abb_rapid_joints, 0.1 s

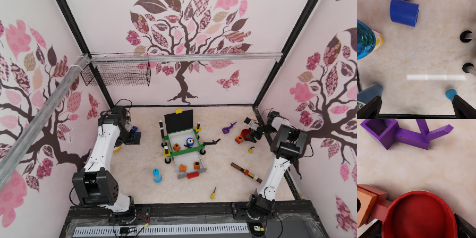R joints -25 132 99 -51 -31 -77, 447 -425 24, 31 43 -85, 80 -60 -1, 93. L joints 2 87 85 -76 0 2, 301 315 195, 20 1 -98, 1 -100 -1, 94. Camera -125 60 888, 64 -1 -77, -3 -100 -1
T_ROB_R: MoveAbsJ [-24.9,131.7,98.6,-51.2,-30.9,-77.0], vmax, fine, tool0;
T_ROB_R: g_MoveTo 92.8;
T_ROB_L: MoveAbsJ [2.1,86.9,84.6,-75.9,0.3,2.3], vmax, fine, tool0;
T_ROB_L: g_MoveTo 93.9;

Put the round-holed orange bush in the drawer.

T_ROB_R: MoveAbsJ [-25.9,128.9,100.4,-54.7,-30.7,-78.2], vmax, fine, tool0;
T_ROB_R: g_MoveTo 94.2;
